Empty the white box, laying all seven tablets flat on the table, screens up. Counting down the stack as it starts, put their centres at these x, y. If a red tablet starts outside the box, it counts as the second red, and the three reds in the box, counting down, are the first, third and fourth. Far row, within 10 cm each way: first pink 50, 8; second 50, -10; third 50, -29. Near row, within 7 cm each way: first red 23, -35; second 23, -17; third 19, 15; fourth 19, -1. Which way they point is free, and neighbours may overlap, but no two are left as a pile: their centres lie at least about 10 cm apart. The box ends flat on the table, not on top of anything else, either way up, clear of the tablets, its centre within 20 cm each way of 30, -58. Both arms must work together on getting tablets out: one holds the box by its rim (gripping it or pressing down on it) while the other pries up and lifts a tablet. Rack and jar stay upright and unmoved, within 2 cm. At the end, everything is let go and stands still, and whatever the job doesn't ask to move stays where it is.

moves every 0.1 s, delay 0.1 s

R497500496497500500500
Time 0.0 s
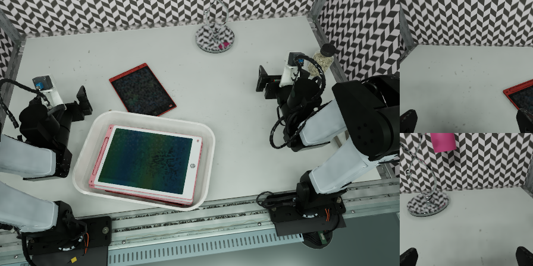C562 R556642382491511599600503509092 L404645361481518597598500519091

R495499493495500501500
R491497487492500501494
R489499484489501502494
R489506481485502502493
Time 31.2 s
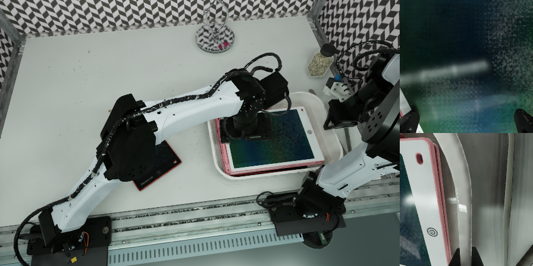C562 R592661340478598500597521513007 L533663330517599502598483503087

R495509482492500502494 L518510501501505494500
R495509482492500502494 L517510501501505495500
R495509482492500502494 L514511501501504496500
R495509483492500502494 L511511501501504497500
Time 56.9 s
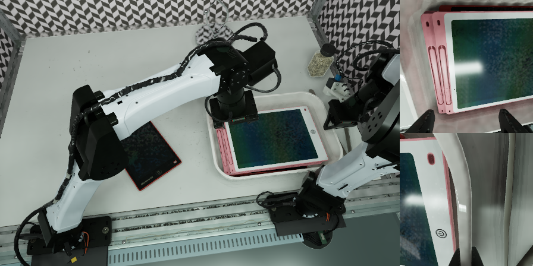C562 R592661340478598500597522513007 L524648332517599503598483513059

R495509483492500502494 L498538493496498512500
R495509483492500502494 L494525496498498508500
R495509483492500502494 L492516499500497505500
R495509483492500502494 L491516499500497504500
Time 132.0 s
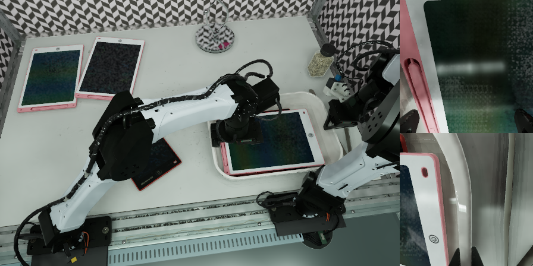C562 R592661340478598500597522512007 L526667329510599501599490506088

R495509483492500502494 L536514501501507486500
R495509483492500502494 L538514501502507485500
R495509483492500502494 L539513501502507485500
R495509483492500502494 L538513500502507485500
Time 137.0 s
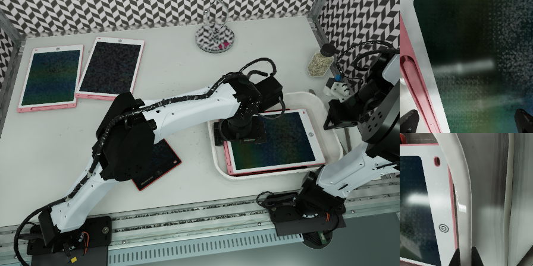C562 R592661340478598500597522512007 L528665329512599501599488505088

R495509483492500502494 L490504503498492506500
R495509483492500502494 L490506504499492506500
R495509483492500502494 L491507504499493505500
R495509483492500502494 L491508504500495504500
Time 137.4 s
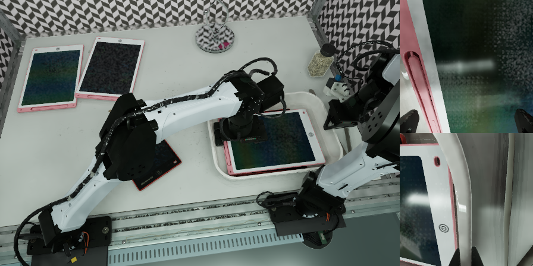C562 R592661340478598500597522512007 L528666329510600499599491510088

R495509483492500502494 L493509505501496503500
R495509482492500502494 L493511505501496503500
R495509482492500502494 L492514503500497503500
R495509483492500502494 L493515503500497502500
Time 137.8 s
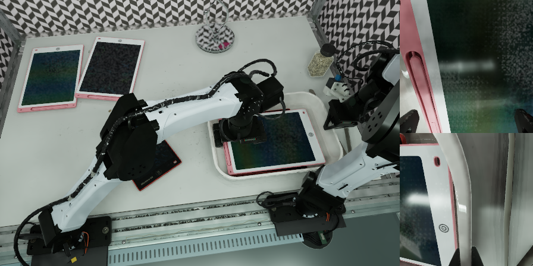C562 R592661340478598500597522512007 L527667329509600499599492511088

R495509483492500502494 L493515503500497501500
R495509483492500502494 L495513503500497500500
R495509483492500502494 L495511503
R495509483492500502494 L495510502
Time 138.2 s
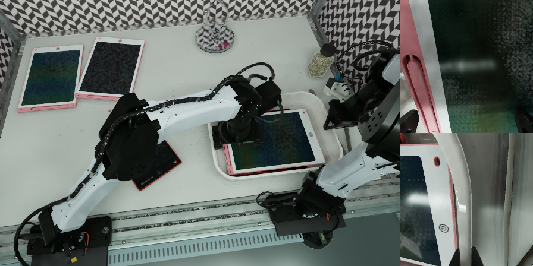C562 R592661340478598500597522512007 L527669328509600499599491511088

R495509483492500502494 L494510502499497502500
R495509483492500502494 L494510502499497502500
R495509483492500502494 L493510501499497503500
R495509483492500502494 L493510501499497503500
R495509483492500502494 L493510501499497503500
R495509483492500502494 L493510502499497503500
R495509483492500502494 L493510502499497503500
R495509483492500502494 L493509501499498503500
R495509483492500502494 L493509501499498503500
R495509483492500502494 L493509501499498503500
R495509483492500502494 L493509501499498503500
R495509483492500502494 L493509501499498503500
R495509483492500502494 L493509501499498503500
R495509483492500502494 L496511501500499501500
R495509483492500502494 L499512501500500500500
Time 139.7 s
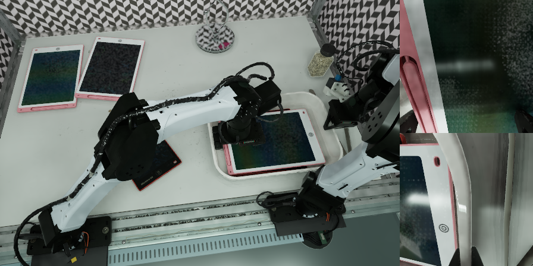C562 R592661340478598500597522512007 L527669329510599499599490511088

R495509483492500502494 L503512500500502499500
R495509483492500502494 L506513500501504498500
R495509483492500502494 L508513499501505497500
R495509483492500502494 L511513499501506495500
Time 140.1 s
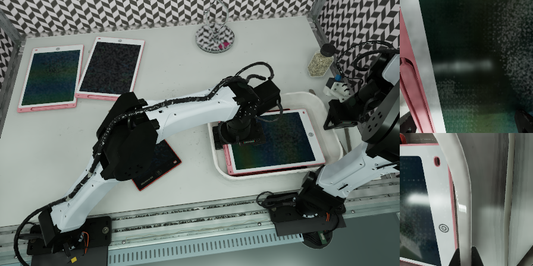C562 R592661340478598500597522512007 L528669329512599499599488511088

R495509483492500502494 L516511500502508493500
R495509483492500502494 L520509502503509492500
R495509483492500502494 L523508502503509492500
R495509482492500502494 L523508502504509492500
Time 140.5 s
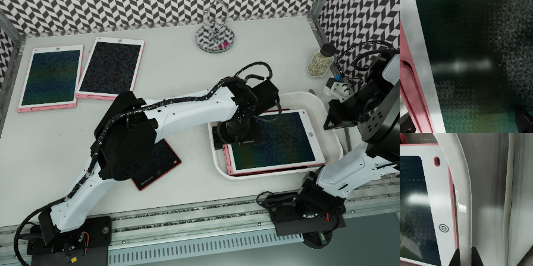C562 R592661340478598500597522512007 L528669329513599499599487510088

R495509483492500502494 L525506503504510491500
R495509483492500502494 L528505503505510490500
R495509483492500502494 L531504503505511488500
R495509483492500502494 L534503503506512487500
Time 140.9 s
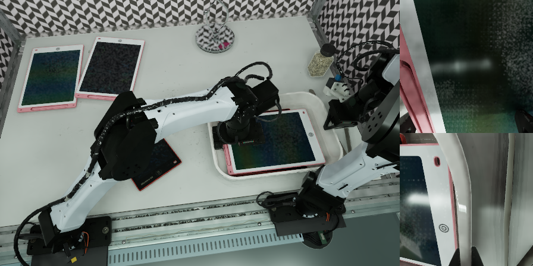C562 R592661340478598500597522512007 L528669329513599499599487509088

R495509483492500502494 L537502503506512486500
R495509483492500502494 L537502503506512486500
R495509482492500502494 L537502503506511486500
R495509483492500502494 L537502504506511486500
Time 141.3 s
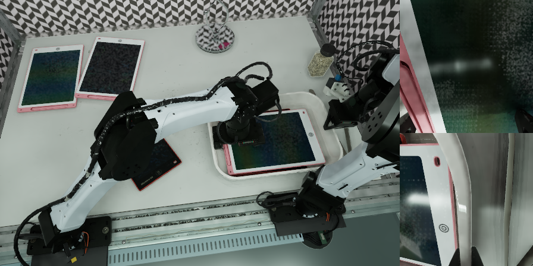C562 R592661340478598500597522512007 L528669329513599499599487508089

R495509483492500502494 L537502504506510486500
R495509483492500502494 L537502504506510486500
R495509483492500502494 L537502504506510486500
R495509483492500502494 L537502504506510486500
